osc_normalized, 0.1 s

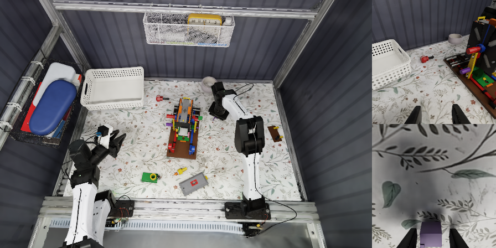R 486 -197 17, 17 -3 -99, -47 -88 -6, 37. L 273 261 202, 84 -49 -24, -50 -86 0, 34. Camera -100 -15 981, 48 -1 -88, 2 -100 2

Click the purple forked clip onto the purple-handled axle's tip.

[0.000, 0.000, 0.000, 0.000, 0.000, 0.000, 0.62, 0.000, 0.000, 0.000, 0.000, 0.000, 0.000, 0.25]
